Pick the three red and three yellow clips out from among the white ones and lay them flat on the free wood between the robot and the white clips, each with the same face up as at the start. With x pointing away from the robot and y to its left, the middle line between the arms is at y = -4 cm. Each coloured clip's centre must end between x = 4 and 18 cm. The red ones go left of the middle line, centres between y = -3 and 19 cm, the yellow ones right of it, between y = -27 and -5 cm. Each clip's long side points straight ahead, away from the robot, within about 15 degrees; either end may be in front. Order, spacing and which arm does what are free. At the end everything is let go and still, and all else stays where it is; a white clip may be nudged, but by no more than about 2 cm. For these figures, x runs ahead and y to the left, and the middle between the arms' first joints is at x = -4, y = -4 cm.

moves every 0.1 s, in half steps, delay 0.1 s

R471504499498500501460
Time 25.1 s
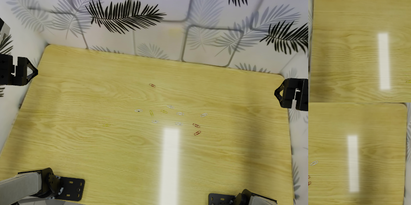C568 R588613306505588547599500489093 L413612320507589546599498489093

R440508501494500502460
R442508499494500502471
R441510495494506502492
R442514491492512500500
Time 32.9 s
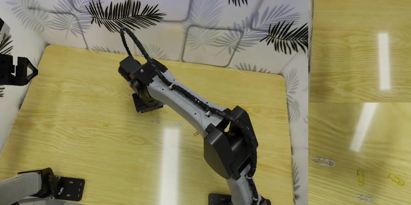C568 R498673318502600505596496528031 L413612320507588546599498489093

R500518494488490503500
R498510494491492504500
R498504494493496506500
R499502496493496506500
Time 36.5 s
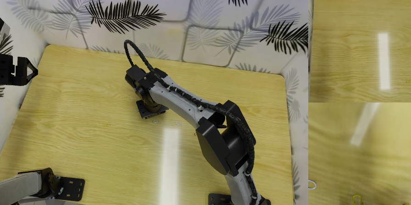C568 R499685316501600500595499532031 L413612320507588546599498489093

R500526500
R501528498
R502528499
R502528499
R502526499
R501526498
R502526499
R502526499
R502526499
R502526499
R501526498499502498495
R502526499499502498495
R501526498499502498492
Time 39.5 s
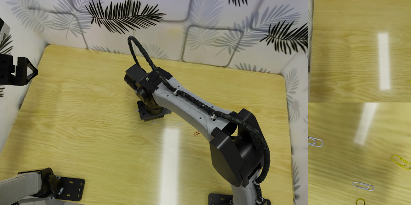C568 R501673306501600500598499521008 L413612320507588546599498489093

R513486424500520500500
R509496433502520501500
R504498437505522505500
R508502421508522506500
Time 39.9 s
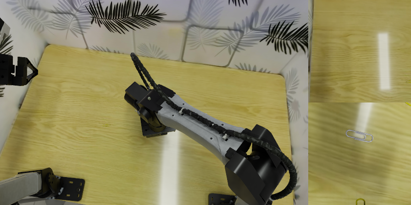C568 R505675293504600497599496513006 L413612320507588546599498489093

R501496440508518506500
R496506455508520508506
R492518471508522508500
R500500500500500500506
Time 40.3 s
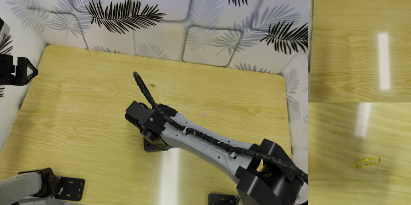C568 R507678283504600498600496506001 L413612320507588546599498489093

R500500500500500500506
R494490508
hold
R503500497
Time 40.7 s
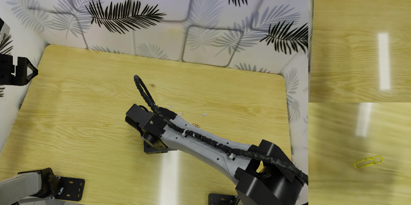C568 R506678283504600498600496507000 L413612320507588546599498489093

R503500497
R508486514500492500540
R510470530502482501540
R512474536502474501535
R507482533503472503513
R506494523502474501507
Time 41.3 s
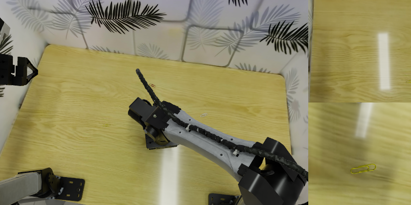C568 R508676288502600499599498514052 L413612320507588546599498489093

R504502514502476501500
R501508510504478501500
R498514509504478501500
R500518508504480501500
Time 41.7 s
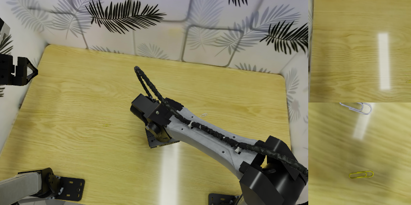C568 R508676289501600499597499525052 L413612320507588546599498489093

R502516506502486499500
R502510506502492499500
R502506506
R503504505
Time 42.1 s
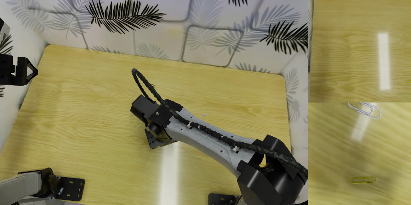C568 R508677290501600500595499530052 L413612320507588546599498489093

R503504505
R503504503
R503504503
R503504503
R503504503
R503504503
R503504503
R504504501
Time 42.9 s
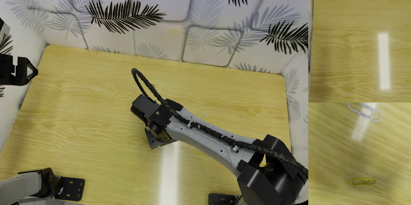C568 R508678290500600500595500530052 L413612320507588546599498489093

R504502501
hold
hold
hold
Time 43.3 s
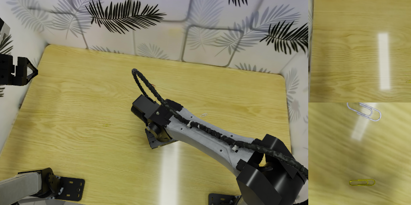C568 R508678290501600500595499530052 L413612320507588546599498489093

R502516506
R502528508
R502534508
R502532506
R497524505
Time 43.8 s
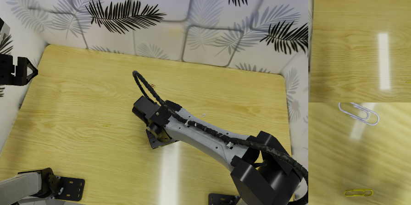C568 R509683290502600499595498530052 L413612320507588546599498489093

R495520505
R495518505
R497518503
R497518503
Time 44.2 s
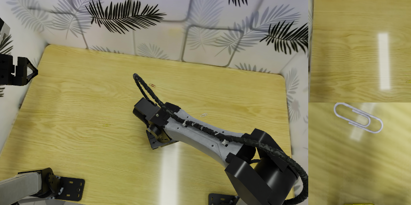C568 R509685291501600500595499530052 L413612320507588546599498489093

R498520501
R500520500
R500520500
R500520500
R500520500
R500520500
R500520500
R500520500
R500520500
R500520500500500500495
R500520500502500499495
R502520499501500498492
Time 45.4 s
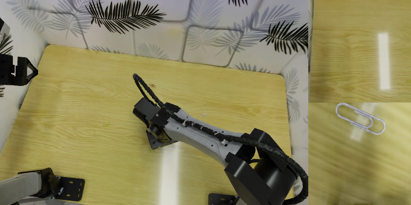C568 R508685291501600500595499531048 L413612320507588546599498489093

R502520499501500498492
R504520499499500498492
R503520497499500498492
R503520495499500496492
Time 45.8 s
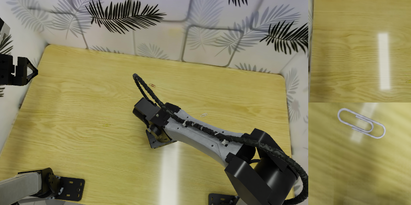C568 R508685291500600501595499531037 L413612320507588546599498489093

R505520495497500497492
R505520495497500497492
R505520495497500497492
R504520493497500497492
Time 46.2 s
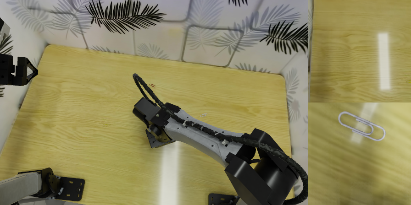C568 R508685292500600502595499531027 L413612320507588546599498489093

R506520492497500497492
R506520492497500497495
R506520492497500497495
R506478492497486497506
